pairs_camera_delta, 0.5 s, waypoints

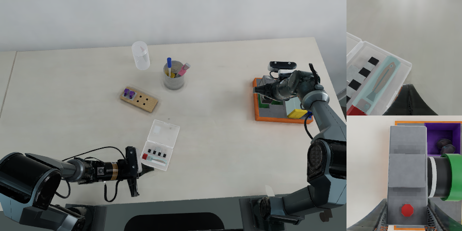R 354 -77 833, 2 5 100, 100 6 -3, 36. L -82 190 803, 77 11 63, 18 91 -38, 0. Camera 860, -1 -39 -92

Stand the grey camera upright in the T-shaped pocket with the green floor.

R: position x=+6 y=+5 z=+12 rotation rx=+0.1 ry=+0.2 rz=-1.0 grip=-36 | L: position x=+0 y=+0 z=+0
